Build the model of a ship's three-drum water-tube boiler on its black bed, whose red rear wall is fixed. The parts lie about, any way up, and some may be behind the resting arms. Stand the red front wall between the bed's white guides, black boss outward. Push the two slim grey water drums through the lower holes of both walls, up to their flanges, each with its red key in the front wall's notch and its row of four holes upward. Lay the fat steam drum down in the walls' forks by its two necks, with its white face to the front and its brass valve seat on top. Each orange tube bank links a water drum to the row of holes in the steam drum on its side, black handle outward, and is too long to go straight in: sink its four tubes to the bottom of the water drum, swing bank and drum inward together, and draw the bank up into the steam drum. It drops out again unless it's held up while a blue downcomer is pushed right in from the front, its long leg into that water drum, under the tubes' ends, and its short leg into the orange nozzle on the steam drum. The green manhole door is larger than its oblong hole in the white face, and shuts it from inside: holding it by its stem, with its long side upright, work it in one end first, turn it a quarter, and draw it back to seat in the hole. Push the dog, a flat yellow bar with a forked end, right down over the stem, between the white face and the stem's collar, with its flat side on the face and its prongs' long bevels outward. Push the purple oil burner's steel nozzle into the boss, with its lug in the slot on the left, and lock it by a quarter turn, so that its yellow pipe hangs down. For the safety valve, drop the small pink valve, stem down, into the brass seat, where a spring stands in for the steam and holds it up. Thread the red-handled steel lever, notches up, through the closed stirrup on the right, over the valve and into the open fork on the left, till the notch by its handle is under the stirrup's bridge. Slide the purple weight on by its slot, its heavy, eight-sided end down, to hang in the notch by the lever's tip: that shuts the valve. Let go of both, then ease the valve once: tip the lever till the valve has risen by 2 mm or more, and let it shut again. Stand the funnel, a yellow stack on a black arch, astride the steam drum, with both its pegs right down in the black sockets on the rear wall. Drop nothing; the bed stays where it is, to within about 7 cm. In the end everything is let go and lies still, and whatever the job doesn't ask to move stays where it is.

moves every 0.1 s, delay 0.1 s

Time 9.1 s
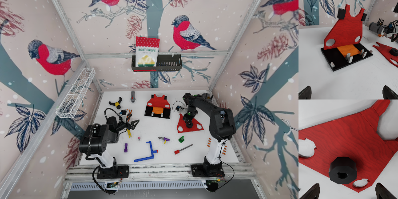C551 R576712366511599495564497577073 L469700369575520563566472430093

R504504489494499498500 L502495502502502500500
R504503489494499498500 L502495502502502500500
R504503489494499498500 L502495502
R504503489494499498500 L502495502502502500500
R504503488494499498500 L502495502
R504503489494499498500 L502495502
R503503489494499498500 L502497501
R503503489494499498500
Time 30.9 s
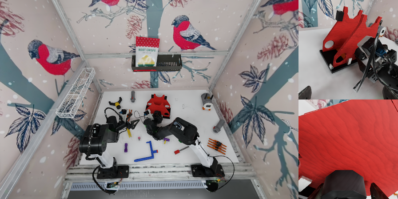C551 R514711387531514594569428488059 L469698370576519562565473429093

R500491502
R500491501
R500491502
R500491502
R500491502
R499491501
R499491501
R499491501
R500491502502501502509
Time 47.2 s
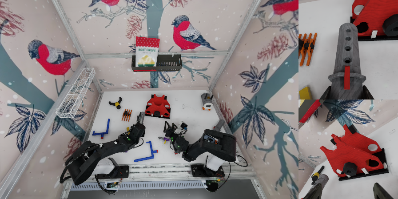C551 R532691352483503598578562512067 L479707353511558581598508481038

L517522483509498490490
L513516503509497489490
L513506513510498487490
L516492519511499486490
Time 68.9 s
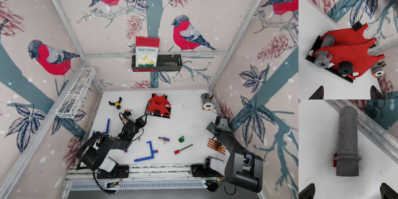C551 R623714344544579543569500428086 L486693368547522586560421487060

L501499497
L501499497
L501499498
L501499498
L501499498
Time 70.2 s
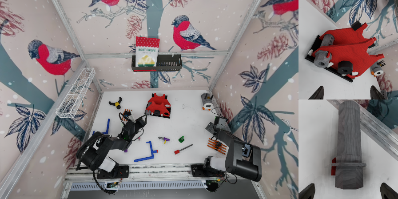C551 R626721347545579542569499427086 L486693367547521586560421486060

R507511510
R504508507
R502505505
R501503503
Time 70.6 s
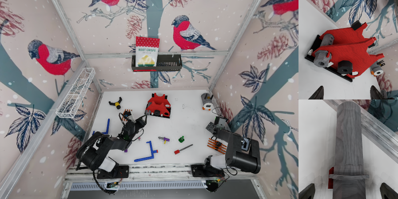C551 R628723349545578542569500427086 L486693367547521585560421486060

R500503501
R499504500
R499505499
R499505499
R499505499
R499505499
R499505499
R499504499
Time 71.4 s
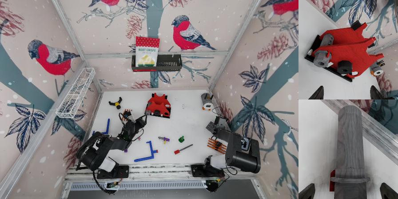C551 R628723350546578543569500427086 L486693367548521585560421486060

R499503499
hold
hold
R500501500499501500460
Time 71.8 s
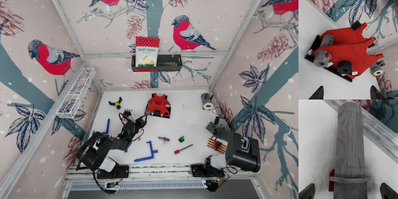C551 R628724349545578543569500427086 L486693367548521585560421486060

R500501500499501500460
R500501500499501500464
R500499500500501500485
R500499500500501500488
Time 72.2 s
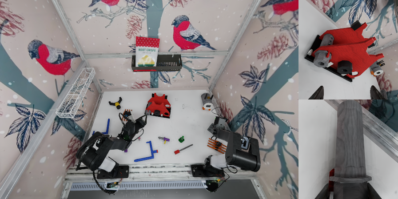C551 R628724349545579542569500427045 L486693367548521585560421486060

R500499500500501500488
R500499500500501500488
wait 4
R501490500
R500481500
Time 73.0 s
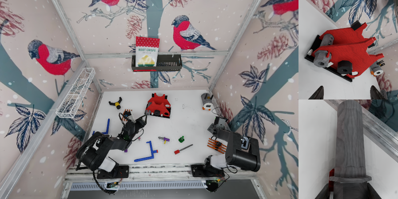C551 R628724349545579542568500427045 L486693367548521585560421486060

R491468497499504505490
R482457497500507510490
R472455497499514521490
R465462492497520532490
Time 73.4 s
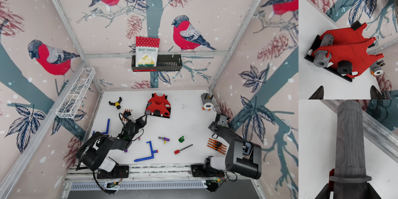C551 R626718349543581540566502425045 L486693367548521585560421486060

R456471484493524541490
R448476478491525545490
R441477475490526548490
R437477475490526549490
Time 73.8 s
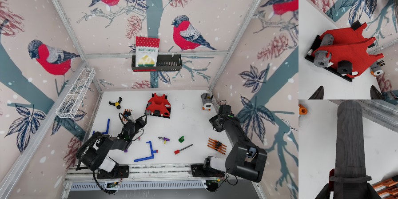C551 R616702350520592534542523412045 L486693367548521585560421486060

R435475476490527550490
R435473478490527550490
R437473481491527550490
R439472484492527550490
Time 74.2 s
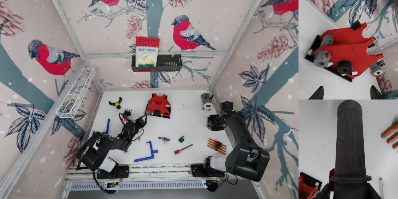C551 R599695345486595528506529404045 L486693367548521585560421486060

R445473486493526548490
R451472489495526545490
R458478491496523541490
R463484491495520538490
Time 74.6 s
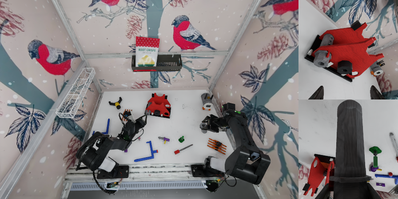C551 R586689343456584532470520407045 L486693367548521585560421486060

R472487495497515532490
R478487498499512527490
R482492500501508519490
R482498500502505514490
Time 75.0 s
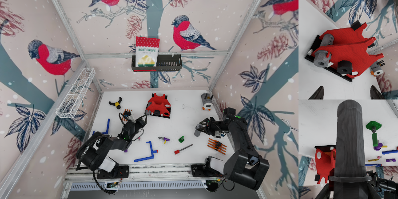C551 R580688341442573536453506412045 L486693367548521585560421486060

R486510500502502510490
R490518501502501508490
R492517502503499506490
R493512503504499505490
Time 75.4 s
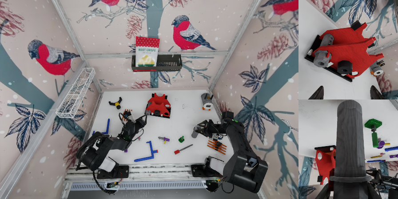C551 R578693340439569539447501415045 L486693367548521585560421486060

R493504503504498505490
R493499502503498505490
R492496501502498505490
R492495500502498506490
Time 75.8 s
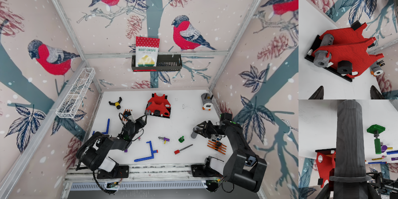C551 R578696341439568541447503416045 L486693367548521585560421486060

R492495499502498506490
R491495498501498506490
R492496498501498505490
R492496498501498505490
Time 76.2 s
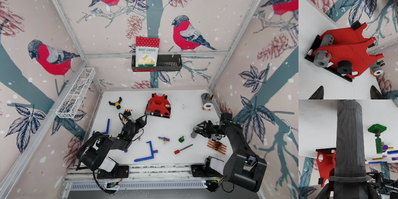C551 R578696341439568541447503416045 L486693367548521585560421486060

R492498498501498505490
R492500498501498505490
R491503497500498505490
R491503497500498505490
R492503498500498505490
R492503498501498505490
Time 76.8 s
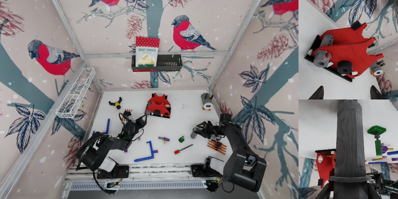C551 R578698341439568541446503416045 L486693367548521585560421486060

R492502498501498505490
R492501498501498504490
R493501497500498504490
R493501497500497504490
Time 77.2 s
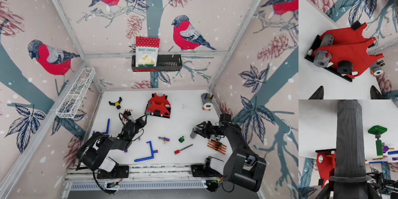C551 R578698341439567541446503416045 L486693367548521585560421486060

R493501497500497504490
R493501497500497504490
R493501497500497504490
R493501497500497504490
R493501497500497504540
R493501496500497504540
R493501496500497504529
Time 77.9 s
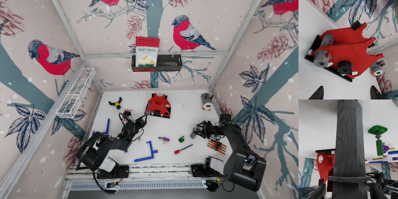C551 R578698342438567541446502416070 L486693367548521585560421486060

R493500496500498503500
R494499497501498503500
R494499497501498503500
R495498497501498503500
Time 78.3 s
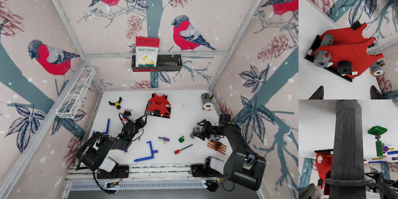C551 R577699341438567541447502415086 L486693367548521585560421486060

R495498497500498502500
R499494495
R502491493
R506486491
R509482491
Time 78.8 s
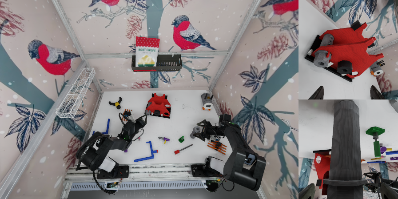C551 R578699340437567540447502415086 L486693367548521585560421486060

R509482490501498503500
R507483489501498503500
R502482490501493500500
R499480492502489497500
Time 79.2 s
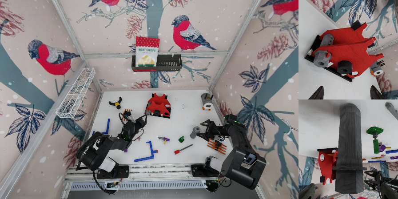C551 R582695339438567541447503415086 L486693367548521585560421486060

R498475495504480491500
R499473494504474485500
R498473495505466480500
R498474494505461477500
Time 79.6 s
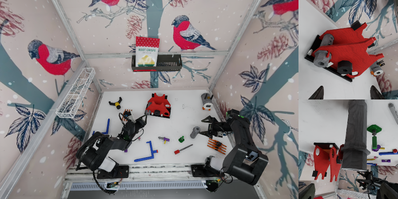C551 R583687340439571535463513408086 L486693367548521585560421486060

R498481494504458477500
R499486494503456476500
R499494493503455477495
R500498494503454478495
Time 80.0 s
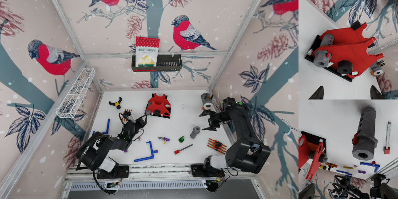C551 R582680344447583517507524403085 L486693367548521585560421486060

R502505493502455479495
R503509494502455480500
R504513493502459482500
R505514494502462484500
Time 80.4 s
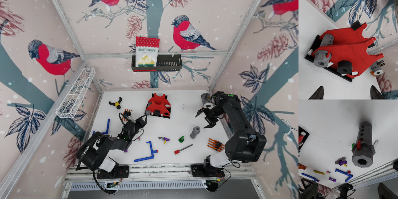C551 R581682345461592500552522418080 L486693367548521585560421486060

R506513494501468487500
R506513495501472489500
R505511496500479492500
R504509496500484494500
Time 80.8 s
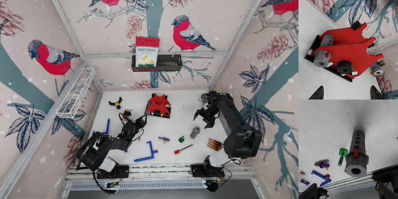C551 R581685344472596493575517436080 L486693367548521585560421486060

R503507495499489496500
R503505495498493497500
R502504495498496498500
R501503495498497499500
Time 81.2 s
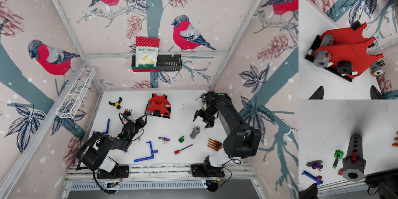C551 R581687344478597491582514445080 L486693367548521585560421486060

R501503495498497499500
R501502495498497499500
R501502495498498499500
R501502495498498499500
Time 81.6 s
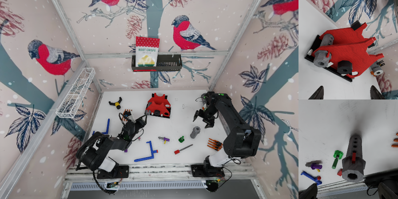C551 R582687344478597491583514446080 L486693367548521585560421486060

R501502495498498499500
R501502495497498499500
R500502495497498499500
R500502495497498499500
R500501495498498499500
R501501495498498499500
R501501495498498499500
R501501495498498499500
R501501495498498499500
R501501495498498499500
R500501495
R500501495
R499501495
